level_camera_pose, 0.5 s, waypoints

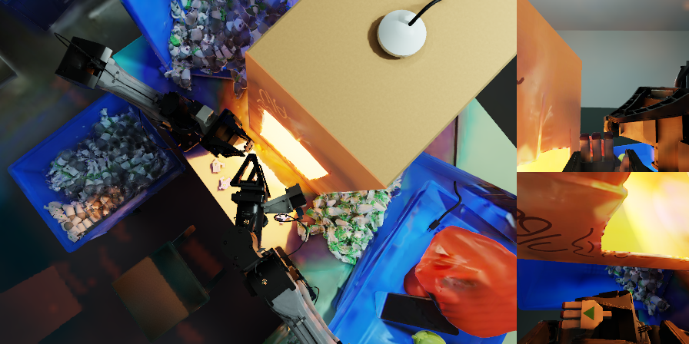R -8 638 64, 9 17 98, 14 97 -19, 81. L -30 629 102, 68 -57 -46, -58 -4 -81, 32. Camera 974, 0 100 7, 100 0 0
R498659266509517598514597481081 L493657275568443454442496419032

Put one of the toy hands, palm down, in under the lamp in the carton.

R496656272509516598509598484081 L493657275568443454442496419027
